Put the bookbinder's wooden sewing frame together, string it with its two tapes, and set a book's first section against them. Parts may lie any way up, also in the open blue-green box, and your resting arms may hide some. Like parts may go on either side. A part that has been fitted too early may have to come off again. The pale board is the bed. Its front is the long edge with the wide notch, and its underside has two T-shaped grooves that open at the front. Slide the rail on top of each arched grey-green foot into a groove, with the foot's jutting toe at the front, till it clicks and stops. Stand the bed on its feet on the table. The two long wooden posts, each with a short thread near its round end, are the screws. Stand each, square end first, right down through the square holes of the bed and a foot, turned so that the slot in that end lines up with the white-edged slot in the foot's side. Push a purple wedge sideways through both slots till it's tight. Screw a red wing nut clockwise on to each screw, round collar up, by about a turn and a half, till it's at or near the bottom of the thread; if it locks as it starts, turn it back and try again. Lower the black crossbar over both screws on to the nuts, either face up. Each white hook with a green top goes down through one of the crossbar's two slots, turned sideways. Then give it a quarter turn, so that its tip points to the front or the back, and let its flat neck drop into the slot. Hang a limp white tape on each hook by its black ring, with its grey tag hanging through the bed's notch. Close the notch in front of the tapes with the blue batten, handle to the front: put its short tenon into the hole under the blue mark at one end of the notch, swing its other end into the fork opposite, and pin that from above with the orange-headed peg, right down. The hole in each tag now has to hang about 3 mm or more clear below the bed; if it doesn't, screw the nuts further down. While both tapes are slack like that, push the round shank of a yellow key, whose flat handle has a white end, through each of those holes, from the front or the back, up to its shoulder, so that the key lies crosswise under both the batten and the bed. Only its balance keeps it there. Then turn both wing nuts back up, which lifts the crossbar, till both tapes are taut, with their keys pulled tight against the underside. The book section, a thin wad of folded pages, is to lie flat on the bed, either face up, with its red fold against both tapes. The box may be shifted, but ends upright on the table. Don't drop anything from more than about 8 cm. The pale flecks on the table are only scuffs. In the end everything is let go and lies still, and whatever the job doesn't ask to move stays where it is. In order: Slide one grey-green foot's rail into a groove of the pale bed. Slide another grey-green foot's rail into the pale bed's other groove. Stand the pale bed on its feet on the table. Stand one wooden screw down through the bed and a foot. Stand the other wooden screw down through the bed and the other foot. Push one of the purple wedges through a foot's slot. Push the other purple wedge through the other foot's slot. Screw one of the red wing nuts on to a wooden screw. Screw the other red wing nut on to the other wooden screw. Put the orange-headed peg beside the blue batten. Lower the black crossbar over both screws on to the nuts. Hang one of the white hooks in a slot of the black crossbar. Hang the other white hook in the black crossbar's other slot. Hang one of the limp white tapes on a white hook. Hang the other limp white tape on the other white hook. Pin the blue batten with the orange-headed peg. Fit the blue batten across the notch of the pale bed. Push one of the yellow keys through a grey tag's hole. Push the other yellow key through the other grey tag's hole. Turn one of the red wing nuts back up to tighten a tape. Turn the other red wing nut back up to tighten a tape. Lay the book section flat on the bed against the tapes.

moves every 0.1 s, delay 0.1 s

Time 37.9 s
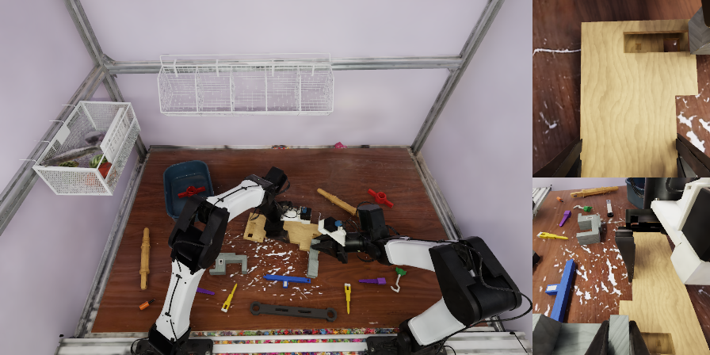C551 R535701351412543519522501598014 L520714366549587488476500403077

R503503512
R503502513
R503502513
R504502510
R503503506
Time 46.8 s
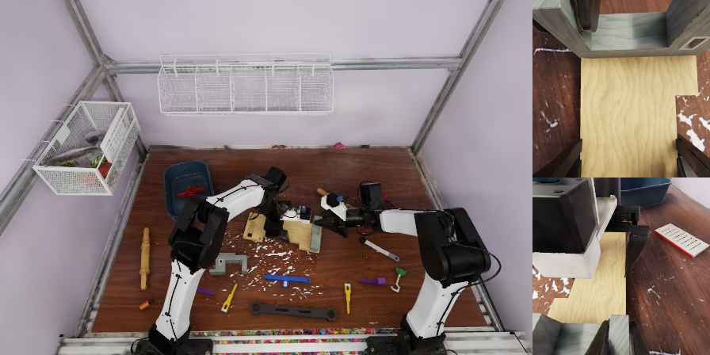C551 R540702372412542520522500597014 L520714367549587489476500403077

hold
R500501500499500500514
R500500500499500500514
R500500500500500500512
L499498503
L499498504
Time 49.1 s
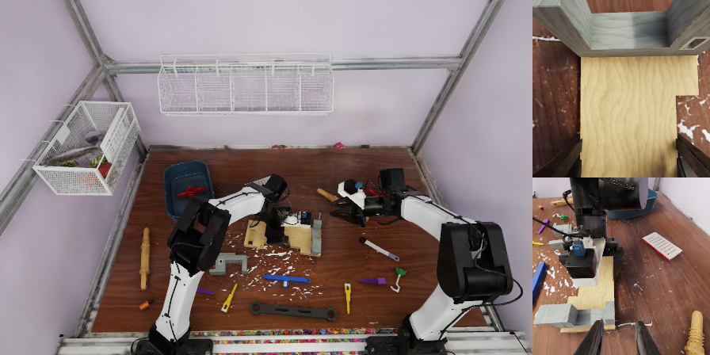C551 R550685372413543523524498597027 L521718364548587491483500401077

R498498495 L502500502
R499501498
hold
hold
R500502500
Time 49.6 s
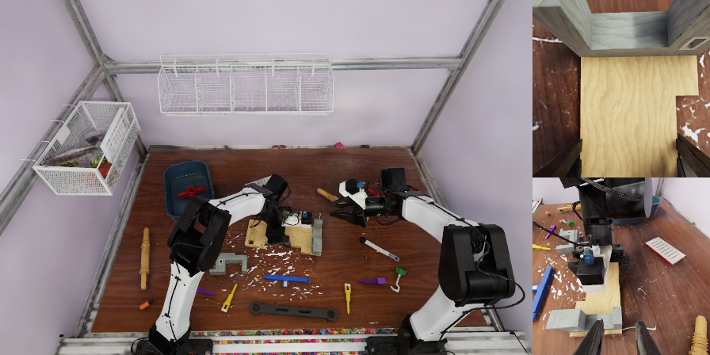C551 R549684371412542521523499597027 L521718365548587492484500401077

R500502501
R500502500
R500502501
hold
hold
R500502500
R500502500
R500502500
R501502500
R501502500
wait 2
L501500501500500500514
L501500501500500500512
L500500501500500500510
L498501497
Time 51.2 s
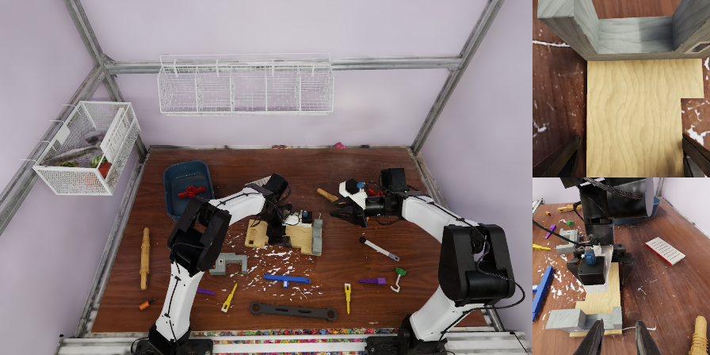C551 R549684371412542521523499597027 L522718366550587494484503401087

L497501496
L497502496
L491492498
L485483500
L482474499498497502500
L482467500499495502500
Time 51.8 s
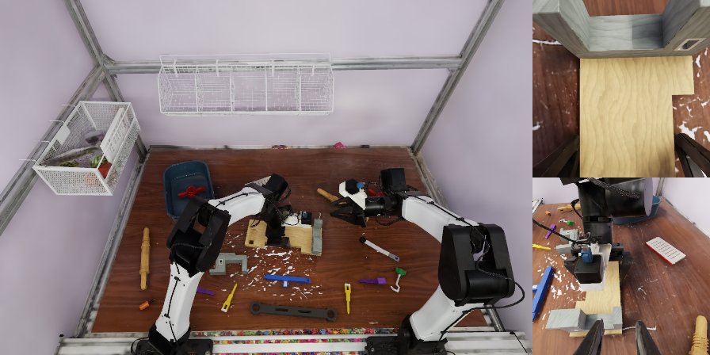C551 R549684371412542521523499597027 L520716364548587492483500402087

L483469492497486506494
L485475482495478511494
L482484474494470515490
L479492469493465518493
R490495504497499495507 L475496471494461517491
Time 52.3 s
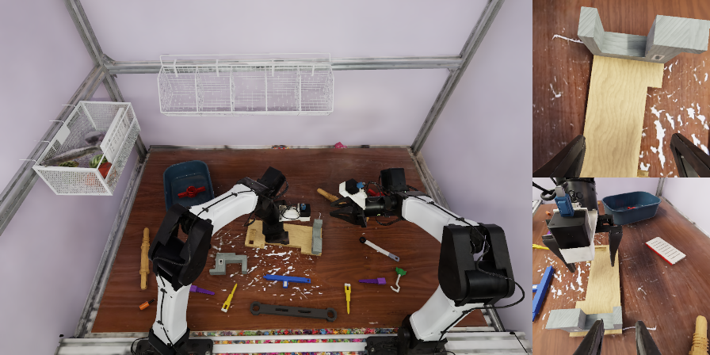C551 R549684371412542521523499597027 L517703357543590500504498400076

R481489509494499490507 L471497477497458515494
R473482509493498483515 L467498481500456513491
R471478505492499478511 L466498483503455511493
R470488497489501470521 L468500486505455508490
R470501493486502465516 L469501489507455506493
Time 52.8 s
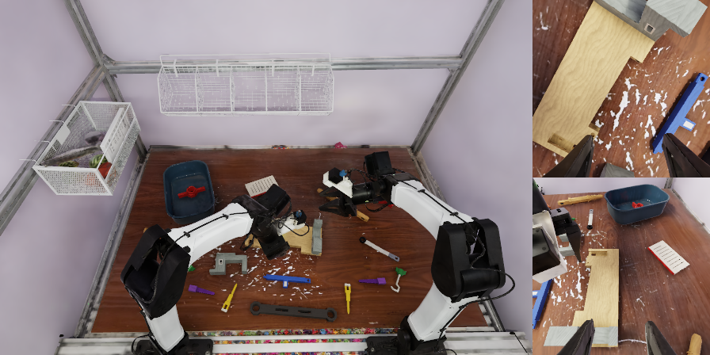C551 R538676374419556515517498599051 L508700345527595514547499412061

R473525492485503462518 L469504491509454505491
R478543492486504461510 L469506492510454504494
R487561491490505463514 L468508493512454502491
R492567492495504466510 L467509495513455500494
R495562494500503470513 L465509497516455497491
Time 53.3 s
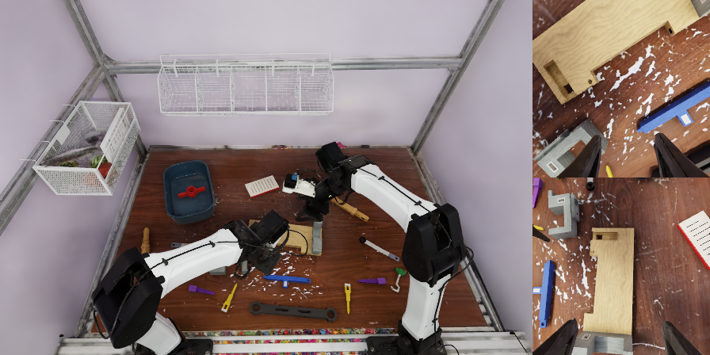C551 R523691370449586501513506599078 L499702336514594530582506443047

R495557496504503473508 L465508499518456495493
R497545499505503479507 L466506501519458493491
R499534502506503484500 L469504503519461491495
R501517507506503490500 L474502507517467492495
R503507509505503494500 L478501508515473493500
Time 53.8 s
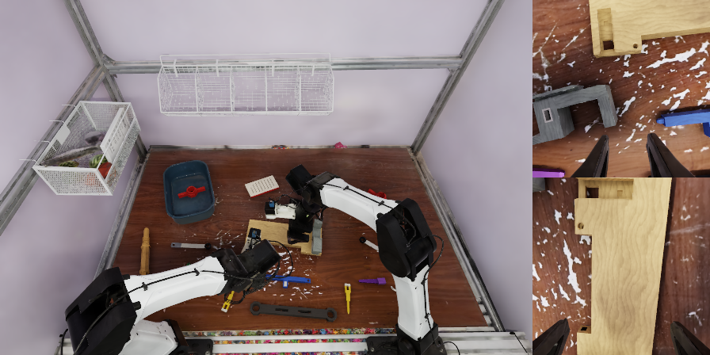C551 R520708366471596501512502599088 L489705332505588547599503483036

R502502508504503497500 L485499510512481496500
R501501506503503498500 L489499509509487499500
R501501505502503498500 L491498509507492501500
R501501504502502498500 L491499508506494503500
R500501503 L491500507506495503500
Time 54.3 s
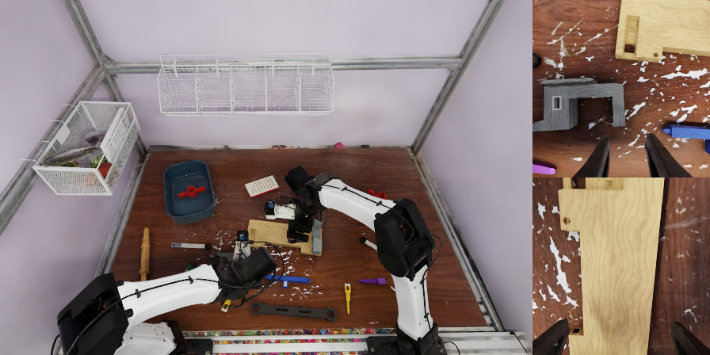C551 R521709367474596504514500599088 L487705333504585553600498496034

R499500502 L491500506505495504500
L492501505504496504500
L494501504503498503500
R499499501 L496502502502499503500
R499499501 L497503501
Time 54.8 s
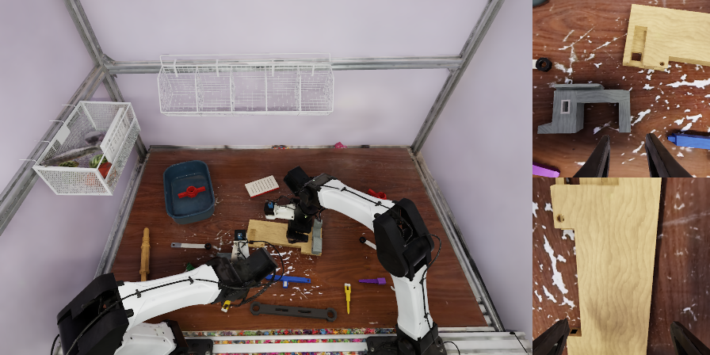C551 R521709368475597505515499599088 L485705335500582557600500500034

R499499501 L499502500
hold
hold
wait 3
R497505499500501500500 L500511505
R495511496 L499521511499500499500
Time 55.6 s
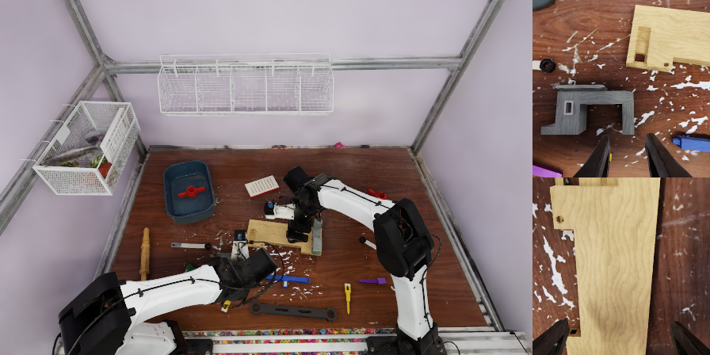C551 R521709368475597505515498599088 L485705335499582558600501500034

R495515496 L499527514
R498518494 L502526516
R501519495499502499500 L508518513501502496500
R503519496 L509513510501502496500
R502518497 L508509507501502496500
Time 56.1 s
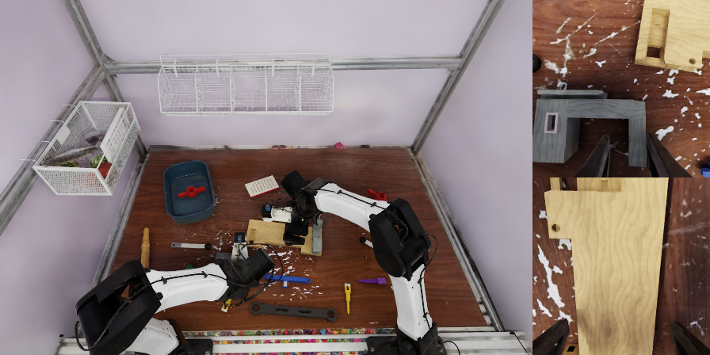C551 R519713367474596506515498599088 L483716338496582557600504501034

R502518497 L507509506501501496500
R502514497 L505506504500501497500
R503510497 L504503503
R504507496 L503500503
R504506495 L502501502
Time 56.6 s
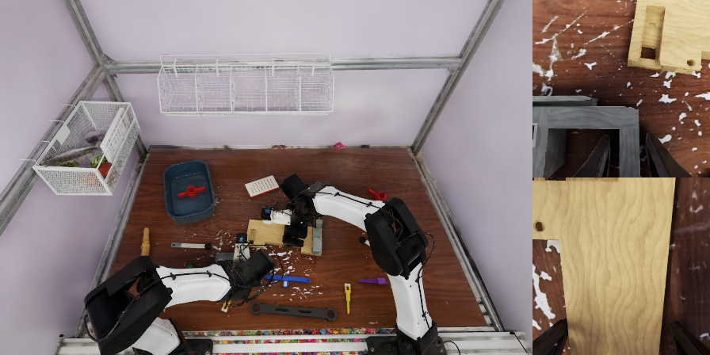C551 R518716368474596506516498599088 L485718340498581558600502500034

R504506495 L501501501
R505506495
R504505495
R503502497
hold
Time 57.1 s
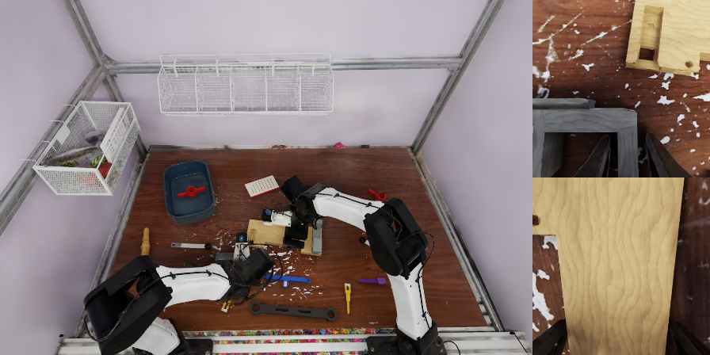C551 R519718367475597506516499599088 L485718340500582557600500500034

hold
hold
R500499500500500500475 L500500500500500500465
R500499500500500500475 L500500500500500500465
R500499500500500500487 L500500500500500500487
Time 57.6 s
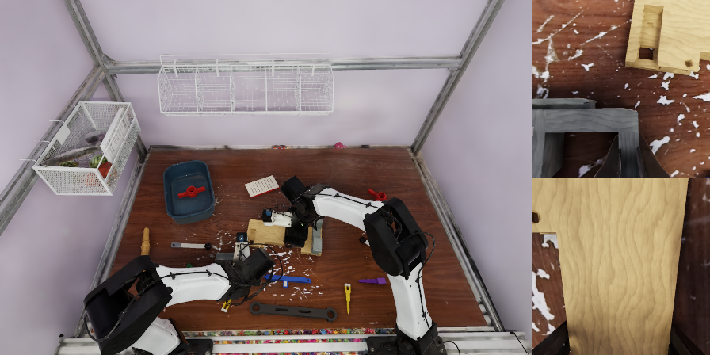C551 R519718367475597506516499599077 L485718340500582557600500500013

R500499500500500500488 L500500500500500500487
R500499500500500500488 L500500500500500500487
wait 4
R503488500500495500490 L500484501499498499490
R507476499500490500490 L500468502498497497490
R509473498500487500490 L504460503492491489490
R508470497501485501490 L509457505488485481490
R504473500502489503490 L510464501482481478490
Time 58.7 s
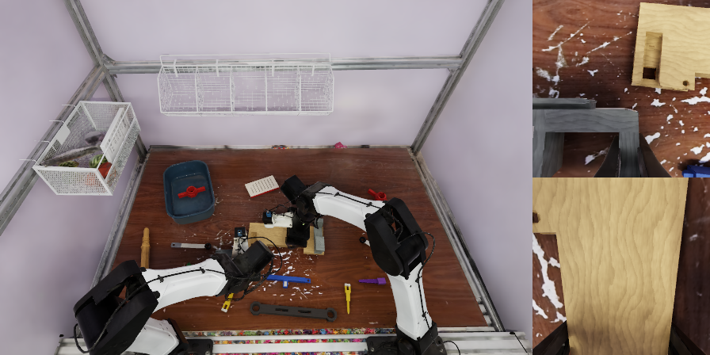C551 R521717365478598501508501600077 L486709342503585553599492506014

R501475503502492504490 L509472495478479477490
R498475504503495505490 L509472491477479476490
R497476505503497506490 L510470490476478474490
R496477506503498506490 L509467489476478474490
R496477506503498506490 L510464488476477474490
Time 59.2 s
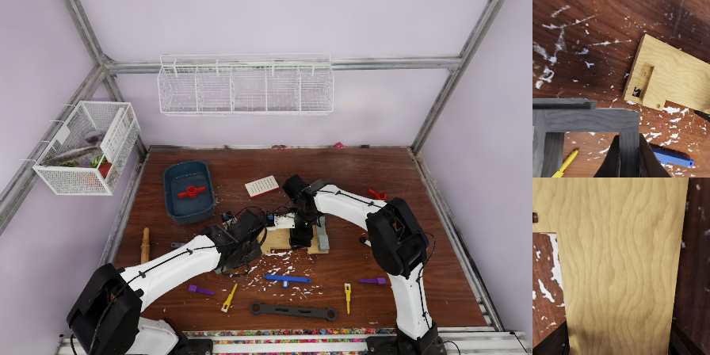C551 R523716364479598499502501600077 L489698344517593533588470538014

R495479506503498506490 L511467489476477474490
R495484504502499505490 L511471489475477474490
R496492501501499503490 L511479492475477474490
R498500499 L513486494475478474490
R500504499 L516495497475478473490
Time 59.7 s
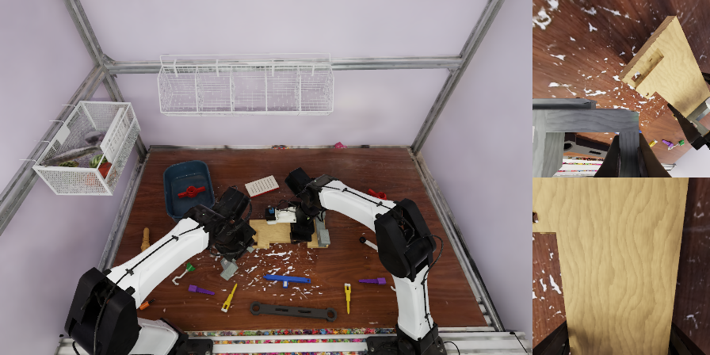C551 R521709366474596502501498600077 L490690344538591516561463570014

R500504499 L518500500474478473490
R500504500 L517503503475479472490
R500504500 L515506503474479472490
R500504500 L512504503474480472490
R500503500 L511500505475481471490
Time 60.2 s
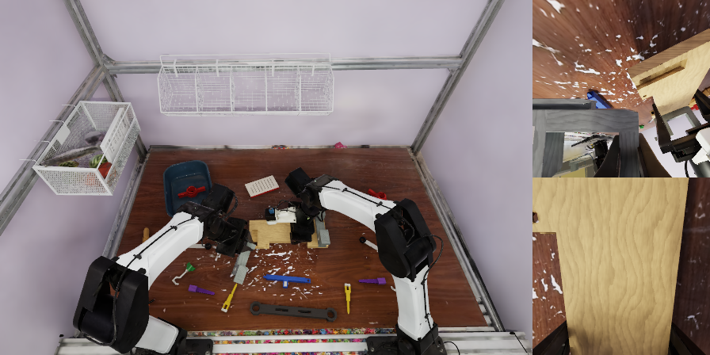C551 R521709365474596502501498600077 L491695346560580504527476593014

R500503500 L511498507476483472490
R500503500 L510498507478484473490
R500503500 L511499508482489478490
R500503500 L512499508487492482490
R500503500 L511496506492496487490
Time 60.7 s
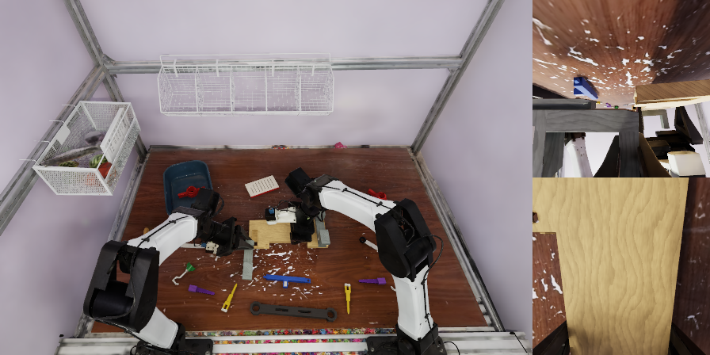C551 R521709365474596502501498600077 L491699350577564501503495600014

R500503500 L509493502495498490490
R500503500 L507492499496499493490
R501503500 L506493498496500494490
R501503500 L505494497496500495490
R501503500 L504495496496500495490
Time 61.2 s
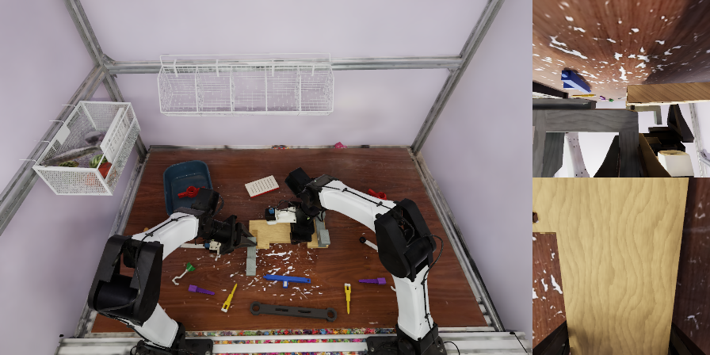C551 R521709365474596502501498600077 L493698351580560502501496600014

R500503500 L503496497496500496490
R500503500 L502498497497500498490
R500502500 L501499498
hold
hold
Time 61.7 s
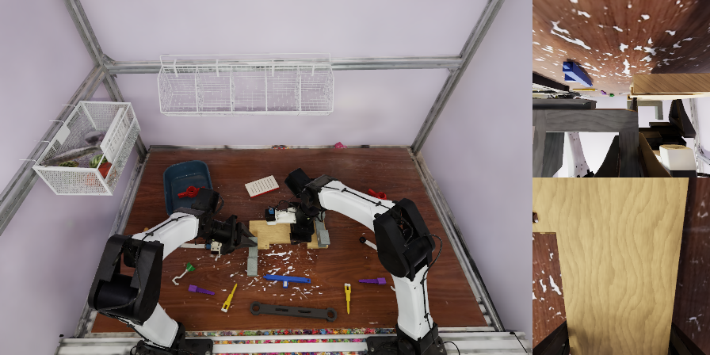C551 R521710365474597501501499600077 L494697351582557500500499600014

hold
hold
hold
hold
hold
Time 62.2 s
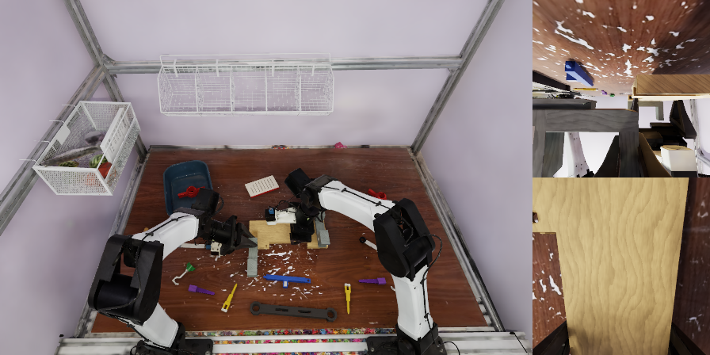C551 R521710365474597501501499600077 L494697350582557499500500600014

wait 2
L502503506
L504506510501500502490
L505506511
L503504514
L501502514503498501490
L500503515503498501490
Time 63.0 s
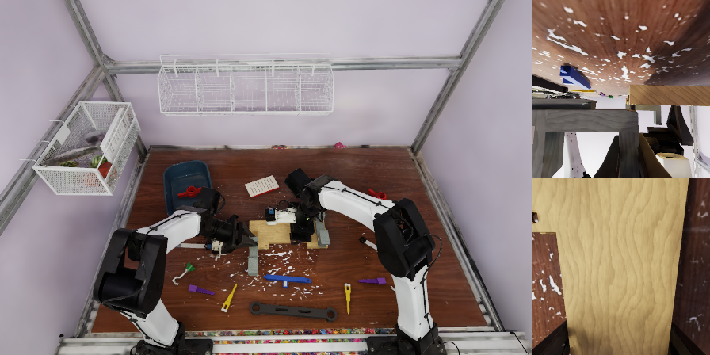C551 R521710365474597501501499600077 L494699353582558499500502600014

L499503514503498501490
L499502515503499501490
L500501515
L499500513
L499500509
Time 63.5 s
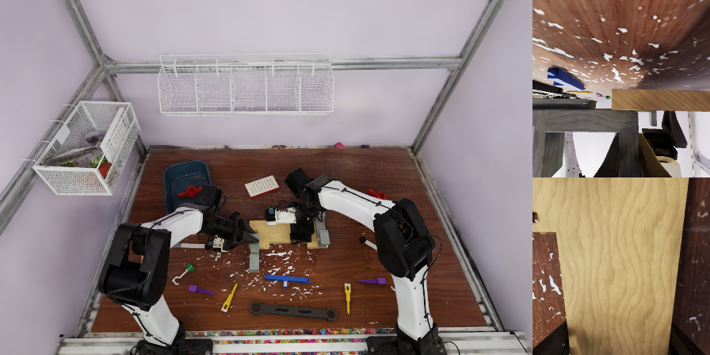C551 R521710365474597502501499600077 L495700356582558499500502600014

L498500507
L498500506
L498500506
L498500506
L498500505
L499501504
L499501502
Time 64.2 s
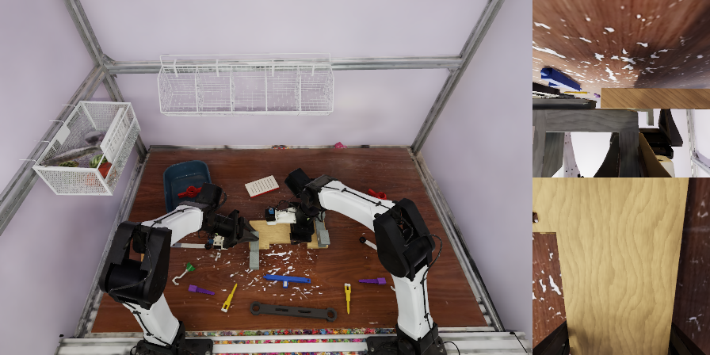C551 R521710365474597502501499600077 L494700357581558500499500600014

hold
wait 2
R499500498 L500500504
R497500496499499500490 L501500508
R498501495 L501500510
R499501495498499500490 L501500509
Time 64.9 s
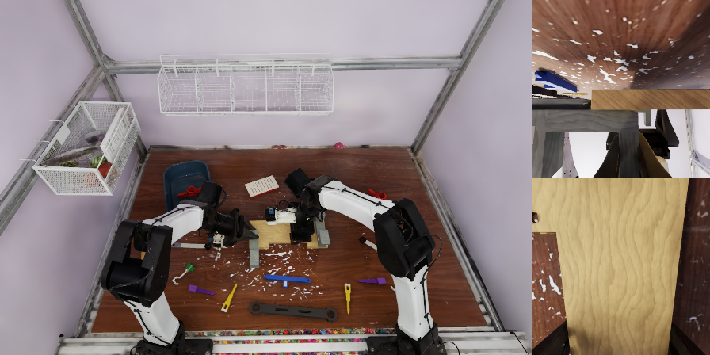C551 R521710365474597502501499600077 L495700360581558501499499600014

R499502489496497500490 L500500507500500500490
R500502483494496499490 L499500506
R500503475491494499490 L499500507500500501490
R501505467488492498490 L499499507501500501490
R501505462486490498490 L498496516506500500490
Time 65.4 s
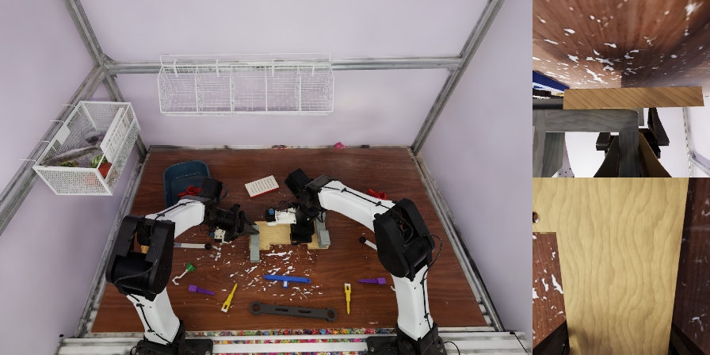C551 R522710365474597500500500600077 L495700362581559501499499600014

R502506456484489498490 L497492526512499500490
R504506460485490498490 L496488536518499500490
R505506464486491498490 L495485544523498501490
R505506466487492498490 L495486549522498501490
R505506466487492498490 L496486553520499501490
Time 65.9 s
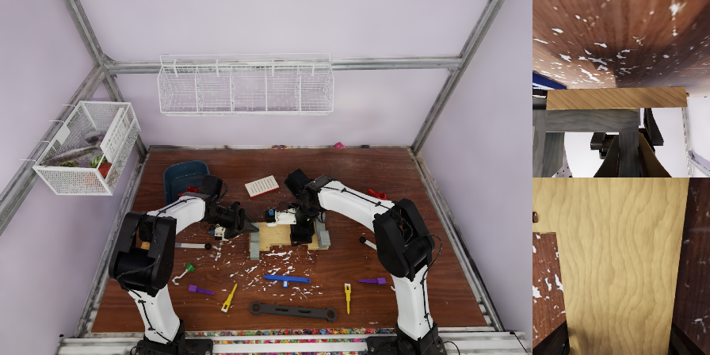C551 R522710365474597500500500600077 L495700366581558501499499600014

R503506460485491497490 L496487557518499500490
R501506453483488497490 L495487556517499500490
R501506448481487497490 L494487548519499501490
R502506445480487497490 L493485542521498501490
R503506449481488498490 L493484538522498501490
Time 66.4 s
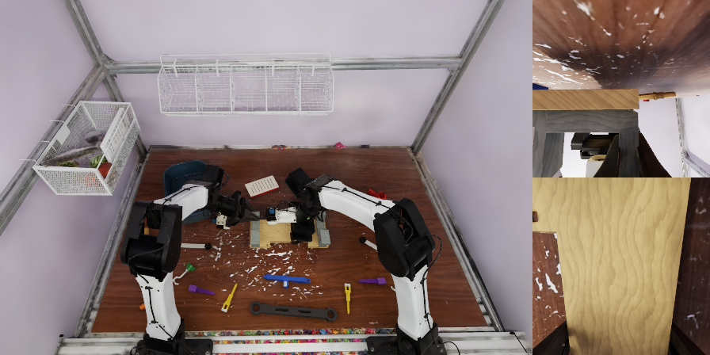C551 R522710366475597502501498600077 L495700375582558501500498600014

R504505454482490498490 L493482541524497501490
R503504463485492498490 L496485532519498501490
R503503470488494499490 L498488524514499501490
R502503476490495499490 L499490518511499500490
R502503477491495499490 L500491517510500500490
R502502480492496499490 L500493512508500500490
R501502484493497500490 L500495508506500500490
R501501487494498500490 L501496505504500500490
R501501490496499500490 L501497503502500500490
R500501493497499500490 L501498500501500500490
R500500496498500501490 L502499497499500500490
R500500498499501501490 L502501495497500500490
L502501494
L502500495
R499500498 L502501495
R499500498 L502501495
R499500498 L502500495
R499500498 L502500495
R500500498 L501501495
L501501495
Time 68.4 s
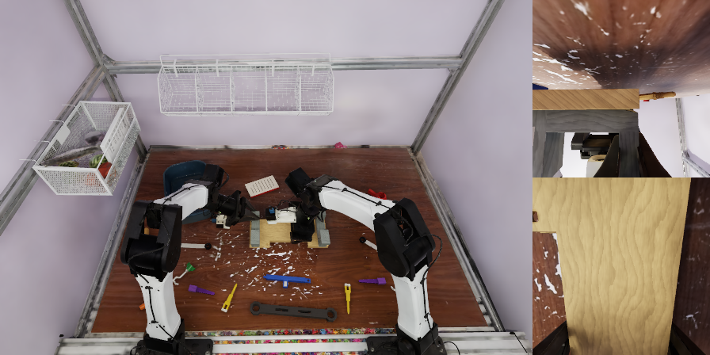C551 R522710366474597502501498600077 L495700375581558501500498600014

L500500496
L500500497
L500500498
L501500498
L501500498
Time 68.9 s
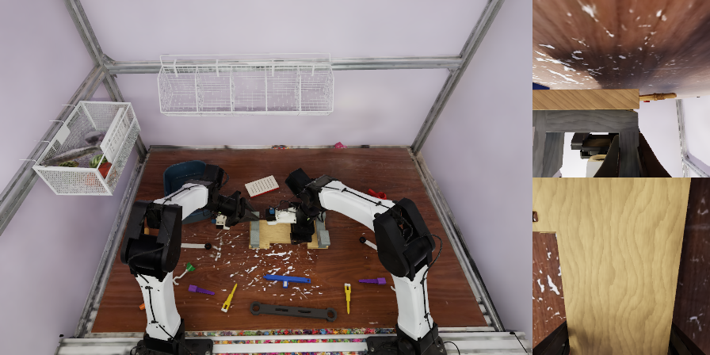C551 R522711365474596501501499600077 L495700374581559501500499600014

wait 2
R499498501
R499498502
R500498502
R500498502
R499498502
R499498502
R500498502
R500498502
R500498502
R499498501
R499498501
R500498501 L500499500500500500514
R500498502 L500499500500500500514
R500498502 L500499500501501500512
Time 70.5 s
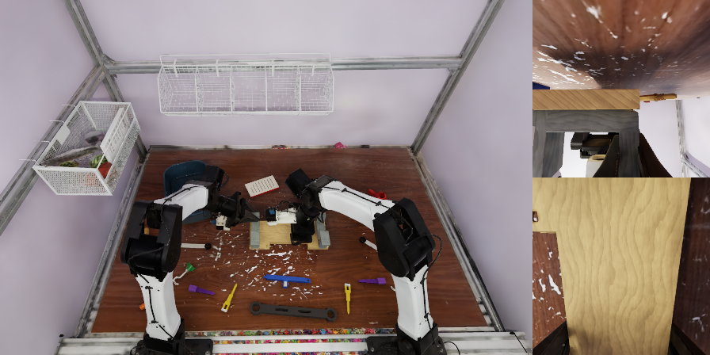C551 R522711365474597501502499600077 L495701374581558501499501600026

R499498501
R499498501
R499498501 L500498501503502500500
R516495500 L496489501502501500500
R533492498500499501490 L491479501
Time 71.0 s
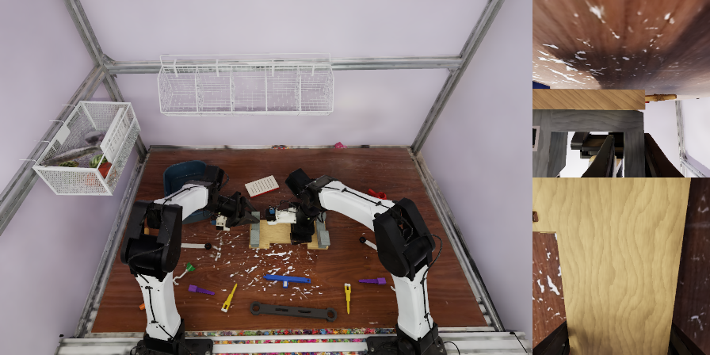C551 R522710366474597502502499600077 L495701374581559500499501600026

R541488498499505504490 L486469497505500499500
R543485500498511507490 L482463493508500498500
R523486504498519512490 L480466486513501497500
R502490502496523516490 L482473481518503496500
R486491502495526519490 L493485484522505496512
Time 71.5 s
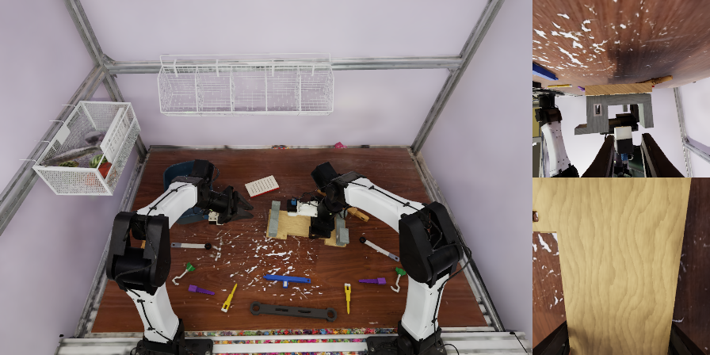C551 R537704369469595509520497598077 L489687369583556506500488599026

R479490502493527522490 L503491493525506495512
R480487504492529524490 L509492504529506495515
R481483506492529526490 L511491509531505494510
R482480506491529527490 L512487511533505494514
R483477508490528528490 L514484511535505493509
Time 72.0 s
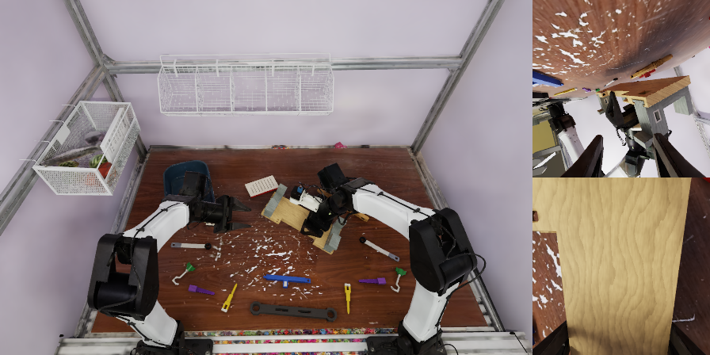C551 R532700370453587516552512585077 L490685365586548516504462593051

R483476507489526529490 L514483513536505493512
R483475507488524530490 L514484514537505493508
R482476507487523531490 L515485517537505493511
R481476507487522532490 L515485519538505493507
R480478508487521532490 L515485519538505493509
